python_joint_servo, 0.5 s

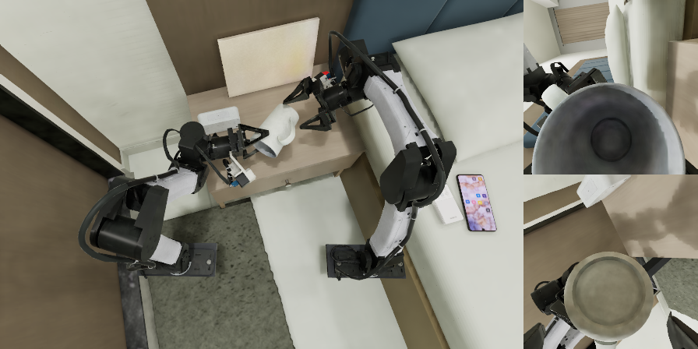R joints 12 117 109 -76 -56 30, 370 -52 220, -11 83 -54, -31 -55 -78, 91. L joints -16 92 32 56 62 102, 306 35 193, 22 -97 -4, 12 7 -99, 84. Camera -28 37 881, 33 0 -95, 1 -100 0
right.servo_j([0.209, 2.042, 1.906, -1.333, -0.982, 0.527])
right.gripper.move(0.091)
left.servo_j([-0.272, 1.611, 0.559, 0.971, 1.076, 1.772])
left.gripper.move(0.084)

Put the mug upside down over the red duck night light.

right.servo_j([0.226, 2.030, 1.846, -1.272, -1.004, 0.567])
right.gripper.move(0.092)
left.gripper.move(0.042)
